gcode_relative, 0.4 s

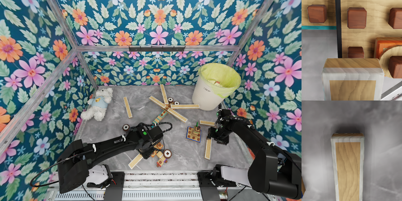R 204 -340 74, -1 1 -100, -40 -92 0, 58. L 130 94 92, 0 -2 -100, -71 -71 1, 31. Camera -46 62 799, 62 0 -78, 0 -100 0

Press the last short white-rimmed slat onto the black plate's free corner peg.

T1 G91 G1 X-6.2 Y0.7 Z-36.6 A0.4 B1.3 C-0.2 S57.2
T2 G91 G1 X-1.1 Y-1.0 Z-6.1 A-0.4 B0.0 C-0.1 S0.0
